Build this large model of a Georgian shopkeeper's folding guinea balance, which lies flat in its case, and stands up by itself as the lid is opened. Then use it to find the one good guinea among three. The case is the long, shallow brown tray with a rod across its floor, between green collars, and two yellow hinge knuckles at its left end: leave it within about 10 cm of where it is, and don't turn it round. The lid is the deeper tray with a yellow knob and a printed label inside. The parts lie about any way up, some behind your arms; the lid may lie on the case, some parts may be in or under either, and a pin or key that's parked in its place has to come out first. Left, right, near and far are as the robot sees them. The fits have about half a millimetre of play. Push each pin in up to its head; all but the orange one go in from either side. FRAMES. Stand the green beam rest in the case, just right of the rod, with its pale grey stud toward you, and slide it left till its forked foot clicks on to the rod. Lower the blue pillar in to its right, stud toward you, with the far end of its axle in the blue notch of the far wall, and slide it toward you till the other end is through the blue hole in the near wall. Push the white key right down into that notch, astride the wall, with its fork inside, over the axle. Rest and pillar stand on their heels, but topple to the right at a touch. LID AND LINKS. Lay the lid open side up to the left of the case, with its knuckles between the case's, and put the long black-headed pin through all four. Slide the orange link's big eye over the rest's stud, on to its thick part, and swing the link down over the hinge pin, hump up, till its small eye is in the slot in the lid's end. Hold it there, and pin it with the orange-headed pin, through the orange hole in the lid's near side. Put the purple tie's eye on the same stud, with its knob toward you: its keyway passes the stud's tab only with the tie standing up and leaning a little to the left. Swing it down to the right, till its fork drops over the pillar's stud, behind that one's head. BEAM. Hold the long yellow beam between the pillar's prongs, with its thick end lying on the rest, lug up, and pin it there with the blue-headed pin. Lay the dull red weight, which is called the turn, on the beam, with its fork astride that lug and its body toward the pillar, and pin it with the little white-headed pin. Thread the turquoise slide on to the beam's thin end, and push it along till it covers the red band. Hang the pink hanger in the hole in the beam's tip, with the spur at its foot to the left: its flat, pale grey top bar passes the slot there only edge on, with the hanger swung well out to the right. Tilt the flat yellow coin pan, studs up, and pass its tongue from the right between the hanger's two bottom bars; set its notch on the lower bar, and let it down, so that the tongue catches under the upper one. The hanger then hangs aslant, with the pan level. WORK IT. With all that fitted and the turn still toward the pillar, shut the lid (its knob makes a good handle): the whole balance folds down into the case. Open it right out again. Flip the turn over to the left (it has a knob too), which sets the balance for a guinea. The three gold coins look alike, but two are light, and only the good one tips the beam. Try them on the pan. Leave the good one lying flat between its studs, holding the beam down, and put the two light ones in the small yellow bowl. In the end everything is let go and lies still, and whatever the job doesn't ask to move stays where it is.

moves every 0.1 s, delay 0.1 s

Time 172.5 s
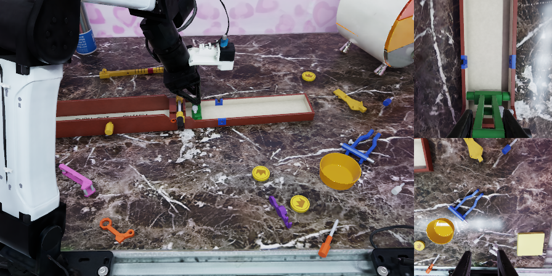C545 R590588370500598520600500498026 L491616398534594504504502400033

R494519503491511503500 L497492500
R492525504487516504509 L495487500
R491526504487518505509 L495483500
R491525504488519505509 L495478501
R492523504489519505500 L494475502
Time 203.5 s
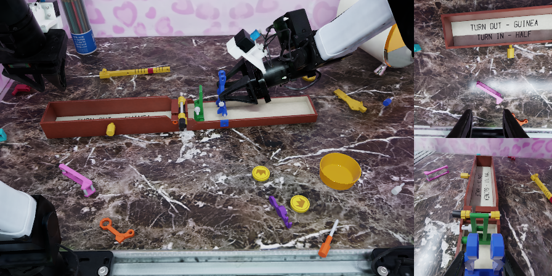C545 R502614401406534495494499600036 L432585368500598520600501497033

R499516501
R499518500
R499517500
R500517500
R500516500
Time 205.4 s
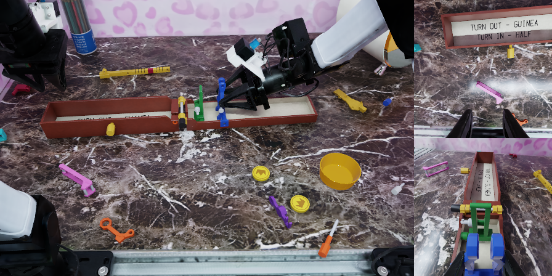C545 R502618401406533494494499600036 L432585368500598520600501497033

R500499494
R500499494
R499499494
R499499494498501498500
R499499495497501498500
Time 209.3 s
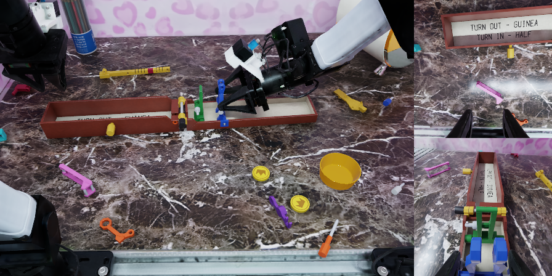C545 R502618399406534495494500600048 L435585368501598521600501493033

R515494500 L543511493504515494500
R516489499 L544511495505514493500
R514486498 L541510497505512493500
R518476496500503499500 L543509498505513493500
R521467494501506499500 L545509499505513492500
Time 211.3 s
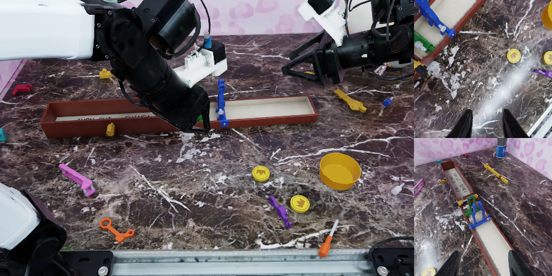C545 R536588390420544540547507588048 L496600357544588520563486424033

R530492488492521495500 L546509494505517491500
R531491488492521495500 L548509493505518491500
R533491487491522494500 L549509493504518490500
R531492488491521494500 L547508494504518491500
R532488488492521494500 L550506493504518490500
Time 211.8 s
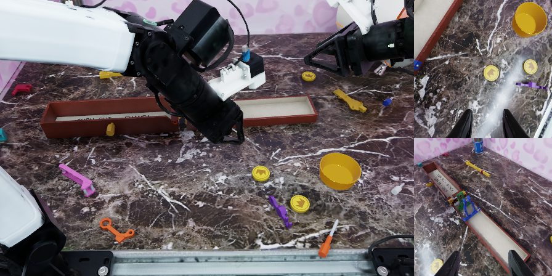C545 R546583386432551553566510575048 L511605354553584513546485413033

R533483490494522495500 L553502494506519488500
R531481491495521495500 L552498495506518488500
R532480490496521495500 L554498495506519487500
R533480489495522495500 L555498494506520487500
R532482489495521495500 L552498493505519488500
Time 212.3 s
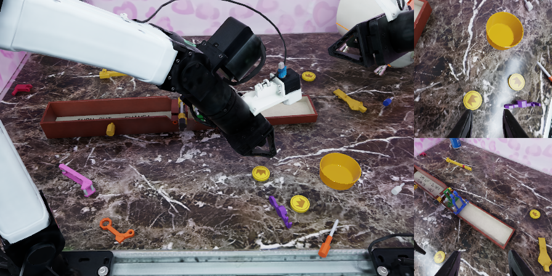C545 R556576382447558562580510559048 L526609352561579505527485405033

R533481487495521495500 L552499491505520488500
R534481486495522494500 L553499491505520487500
R533482487496521495500 L550500491504519488500
R533481486496521494500 L550501489504520488500
R535481485496522494500 L551501488504520488500
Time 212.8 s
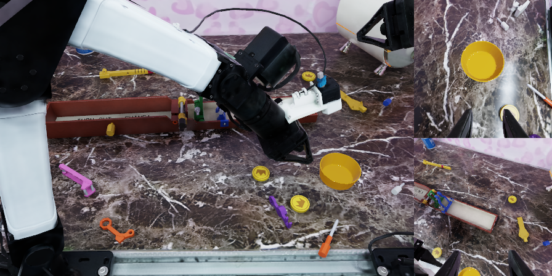C545 R566568379464563569591508540048 L542612351568573495507487401033

R533482486496521495500 L548501488504519488500
R535481485496522495500 L549502486503520488500
R536481484496522494500 L549504485503521488500
R533482485496521494500 L546503486503520488500
R534482484496521494500 L546504484502520488500
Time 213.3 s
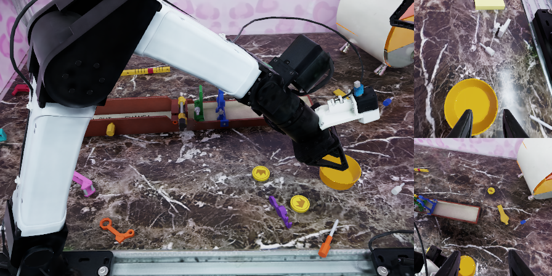C545 R576559375482567572598505520048 L559615349573566483485491401033

R536483483495522494500 L546505483502521488500
R534484484496521495500 L544505484502520489500
R525490487497516496500 L543507482502521489500
R516497490498511497500 L539509481501520491500
R511500492499507497500 L537510481500520492500
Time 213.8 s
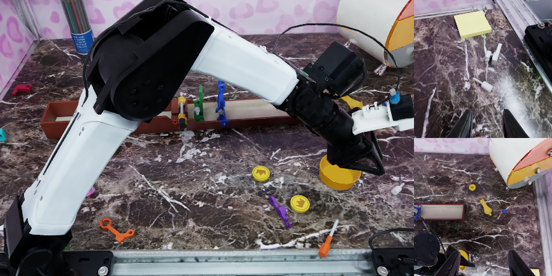C545 R584555371496572570600502503048 L576616348576558471466498406033

R509498494500506497500 L524510482499515495500
R508496496501505497500 L518511482499514496500
R508495496502505498500 L514511482498513497500
R507495497502504498500 L517510483498512496500
R504495498502502499500 L515512483498511497500
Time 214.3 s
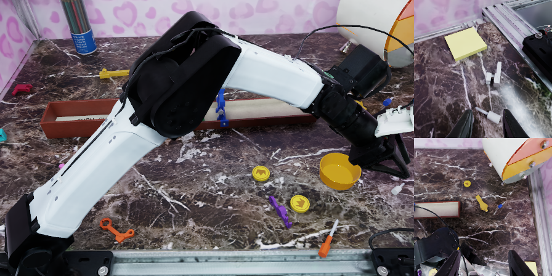C545 R586555370500573569600501499048 L585617346576553463454503411033

R502496499 L511513483498510498500
R500498500 L510512484498510498500
L509512485498509499500
L509511485498509499500
L509512485498509499500
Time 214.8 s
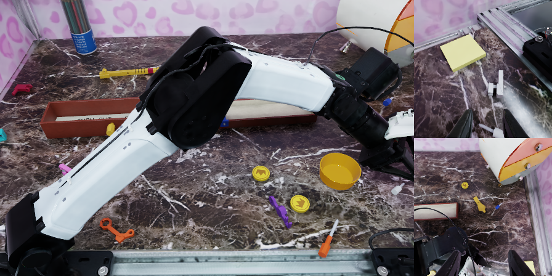C545 R586554370502572570600500498048 L590618345575552458449505414033

L506512484497508499500
L503513485497507500500
L500512486497506500500
L501510487497505500500
L501510487498505500500
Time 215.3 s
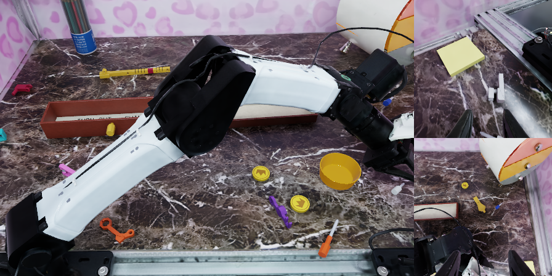C545 R586554370502572570600500498048 L591619345574551456446505416033

L501510488498504500500
L501509489498504500500
L500506493498503500500
L500502497
hold
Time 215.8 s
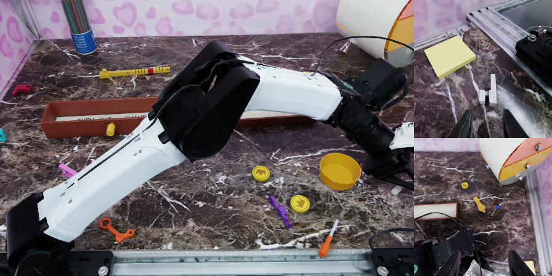C545 R586554370502572570600500498048 L591622341571551452443502418033

L501497502
L501497502
L500498502
hold
L499501501
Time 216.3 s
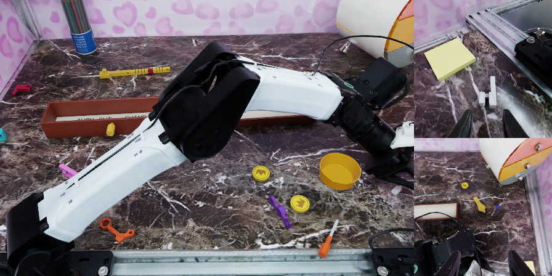C545 R586554370502572570600500498048 L592621341572550451443503418033

hold
L503507498
L506514496
L509518495
L511519493
L510513493
L511506494
L512501497501497498500
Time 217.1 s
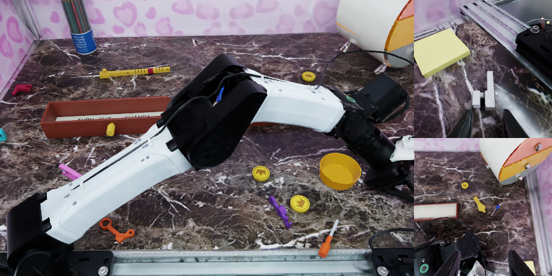C545 R586554370502572570600500498048 L593628338570551450441500419033

L512500499502497498500
L511502499502497498500
L512504499502497499500
L510504500501497499500
L510504500
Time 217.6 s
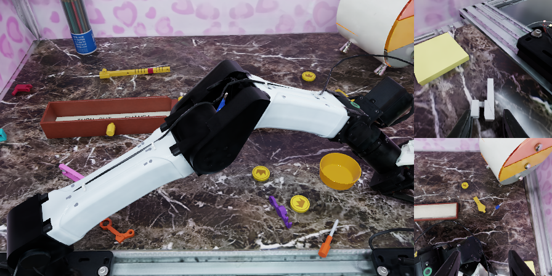C545 R586554370502572570600500498048 L596628337571550450442502419033

L508504500
L508502501
L507501501
L506500501
L505500502
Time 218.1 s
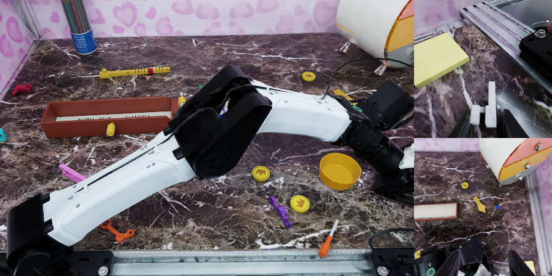C545 R586554370502572570600500498048 L597629336571549450442501419033

L505501502
L505501502
L504501501
L503501501
hold
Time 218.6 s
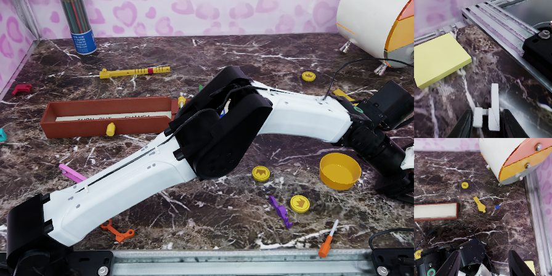C545 R586554370502572570600500498048 L598629337572550452443503418033

hold
hold
L500500500500500500495
L500499500500501500495
L500499500500501500490
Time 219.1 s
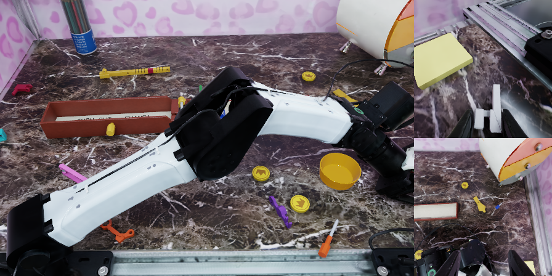C545 R586554370502572570600500498048 L598629337573550452444503417029

L499500500500501500490
L497502499500500501490
L497502499500500502490
L497502499500500502495
L497502499500500502495
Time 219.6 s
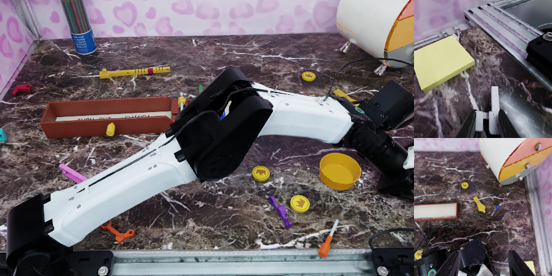C545 R586554370502572570600500498048 L599629337573549453444504417022

L497502499500500502495
L497502499500500502505
L497502499
L497502499
L497502499
L497502499
L498502499
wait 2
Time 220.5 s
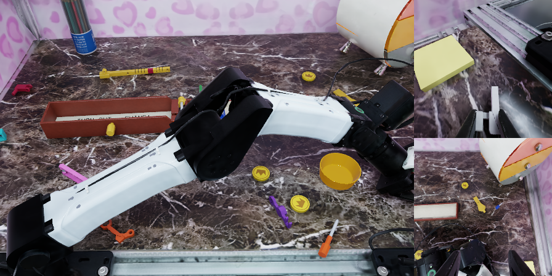C545 R586554370502572570600500498048 L598629337573549453444504418022

hold
hold
L497487503
L496472506
L489461510502498499500
L485450515506497496500
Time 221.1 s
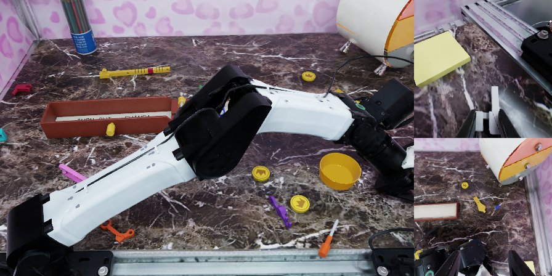C545 R586554370502572570600500498048 L595628336569554452444499417023

L488445515507497493500
L488442525513495488500
L484446532517493487500
L484456532518492487500
R489503503499499506495 L487455535520492485500
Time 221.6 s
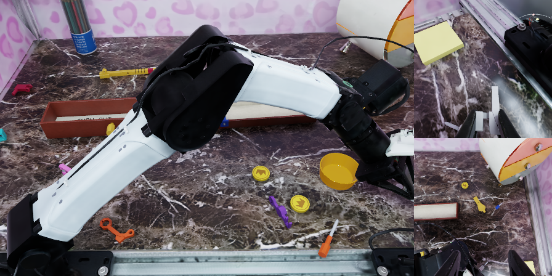C545 R586554370502572570600500498048 L582621339567562460448502415022

R478507507498498511495 L488453537523491484500
R475508508497498513500 L491454534521492484500
R472508509496497516495 L490450536522492484500
R472507510496498517495 L489448538523492483500
R474507509497498516500 L490453535521492484500
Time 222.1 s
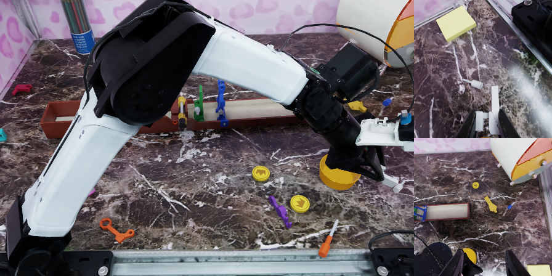C545 R579556372491573568599512500040 L570616346571568479455520413022

R472507509497498516495 L489452537522492484500
R471507509496498517495 L488451538524491484500
R474503508497498515500 L490453535522492485500
R474504509497498515492 L488450536523491485500
R473506509496498516495 L487448538524491484500
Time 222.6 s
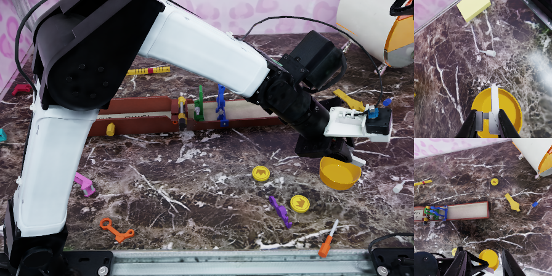C545 R570560375477573564596529502032 L558611353573568498462538416022

R475505508497498514500 L488452535521492485500
R474505508497498515492 L486451537522491485500
R473504509497498516495 L485450538524491485500
R475503508497498515495 L487453534522492486500
R471504510496497516500 L485450535523492486500
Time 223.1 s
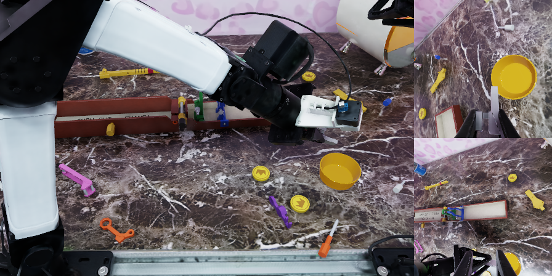C545 R562563378464571561590544502023 L545606361573566518470555422022

R467505510496497518500 L484447537524491485500
R469505509496497517500 L485450534522492486500
R468505510496497518500 L483449535524491486500
R466502512497497520500 L482447536525491486500
R468502511497497518500 L484451532523492486500
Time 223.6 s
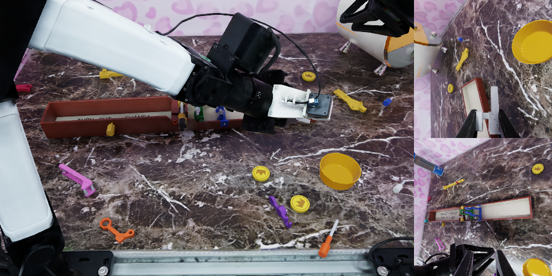C545 R551566381450565557580560502022 L534601368571560537477570432022

R467502511497497519500 L482447534524491486500
R465501512497497520500 L480446535525491486500
R469500510497497518500 L482448532524492486500
R467500511497496519500 L480446534525492486500
R466499512497496520500 L478444534526492486500
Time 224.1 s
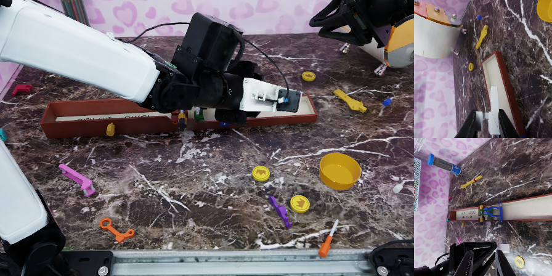C545 R541570385436557552566575500022 L522597376568550553483582445022

R468499510498496518500 L480446531524492486500
R467499510497496519500 L478443531526492486500
R466498511498496520500 L477442531527492486500
R469497510498496519500 L478444528526493487500
R468498511498496519500 L476442529527492487500
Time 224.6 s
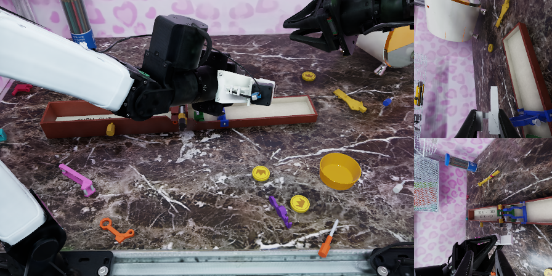C545 R529574389424545547550587497022 L510593385562538568488591459022

R467496511498496520500 L474440529528492487500
R469495510499496518500 L476442526527493487500
R470495509498496518500 L475442525527493487500
R472493509499497518500 L478441522527494488500
R474493508500497517500 L478442521526495488500
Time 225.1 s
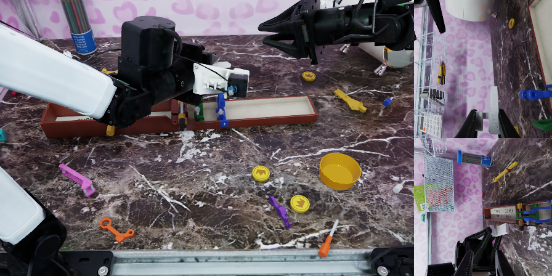C545 R519576393416531544532595494022 L499588392556524579492597476022

R478495506500497514500 L482444518524496488500
R480494506500497513500 L491449512520498489500
R482493505500497512500 L499454507517501489500
R483495503500497511500 L502459504514502490500
R485497502499497509500 L502462504513502490500
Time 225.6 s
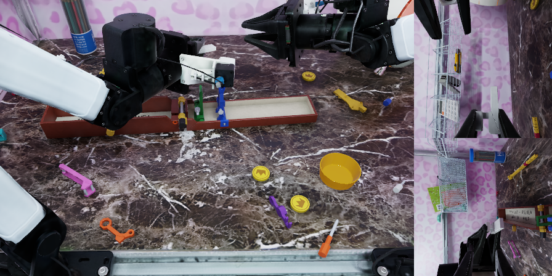C545 R512576396411519542518598493022 L494583396553514584495599486022

R487498501500498508500 L501465504512501491500
R487498502500498507500 L501466504511501491500
R488500502500498507500 L501468503510501492500
R489500502499498506500 L501472502509501493500
R492500501499498504500 L502476502507501494500
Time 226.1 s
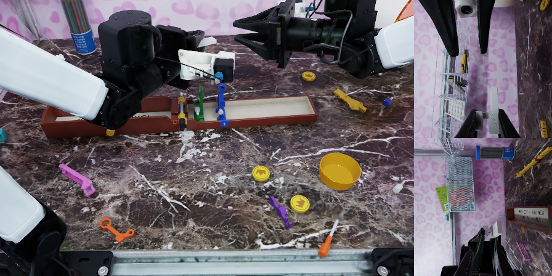C545 R509576397410513541510599492022 L494579397554508584499600491022

R494499499500499503500 L501480502506500495500
R495499499 L501485502504500496500
R495500499 L500489502502500497500
R496502499 L500495501
R497503500
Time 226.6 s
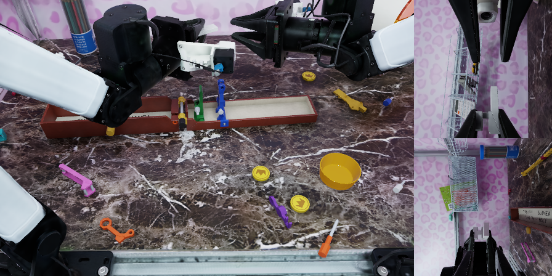C545 R508575397409510541508599493022 L495574397555501584503600496022

R497504500
R498503500
hold
hold
hold
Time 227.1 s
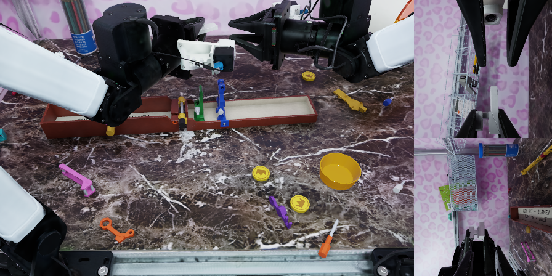C545 R507576397409510540508599492022 L495574397555501584504600496022

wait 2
R494500504500498501500
R488500507500497502500 L500502500
R486499508500497502500 L500502500
R485492508501497503500
R487486507503497504500
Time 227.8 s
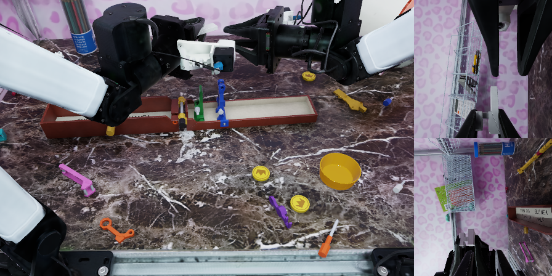C545 R504580398408512538508599489022 L495574397555502584503600496022

R488485507504498504500
R489488506503498502500
R489490505502499502500
R490490505
R490491505
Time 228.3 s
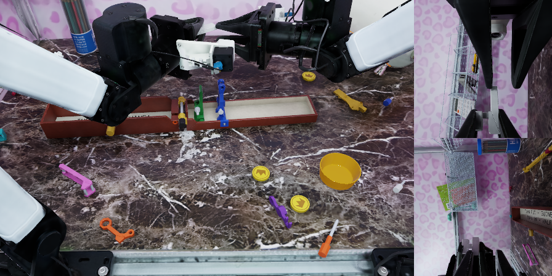C545 R501579400408509537506599491022 L494574398554502584503600496022

R489491504 L503501498
R491491503 L503500498
R492491502 L503500498
R493491501 L504500497
R493491501 L504500497
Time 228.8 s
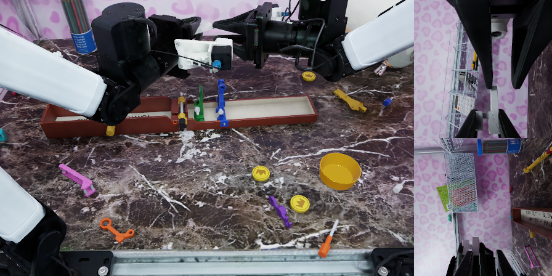C545 R500579401408509537506599491022 L493574398552502585503600496022

R493491501502499501495 L504500498
R493491501503499501495 L504500497
R494492501502499501490 L504500497
R495494500502499500491 L506501497
R497496499501499500493 L506501496500503500500
R498498499501499500495 L507501496500503500500
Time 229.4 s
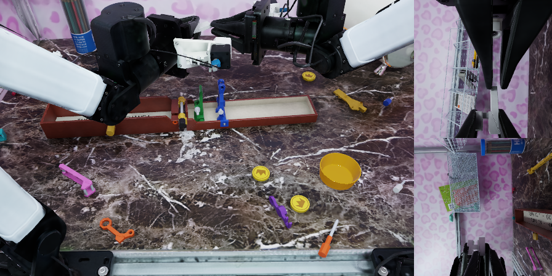C545 R499576402407507537505600492006 L492574399551502586503600496022

R498500498500499500495 L507501496500504500500
R498500498 L507501496500504500500
L507501496500504500500
L507501496500504500500
L507501496500504500500
R499500499500500500505 L507501496500504500500
L507501496500504500500
L507501496500504500500
L507501496500504500500
L507501496500504500500
L507501496500504500500
L507501496500504500500
L507501496500504500500
L507501496500504500500
L507501496500504500500
L507501496500504500500
L507501496500504500500
L507501496500504500500
R502500499500499500516 L507501496500504500500
R505500499501500500516 L507501496500504500500
